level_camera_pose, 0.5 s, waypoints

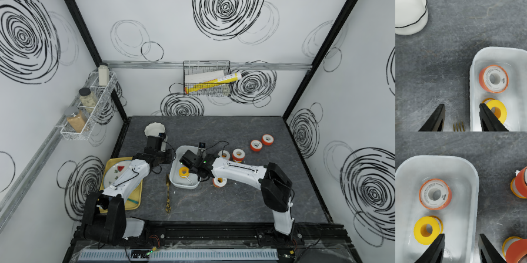R 15 787 438, -6 81 59, 99 11 -5, 42. L -154 765 483, 18 78 60, 98 -13 -12, 43. Camera 894, 1 77 64, 100 -1 0
R504697360494581559599511495042 L461691371518578560598487488043

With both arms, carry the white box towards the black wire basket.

R510698361497578563598516485042 L466697368522583551597483485042
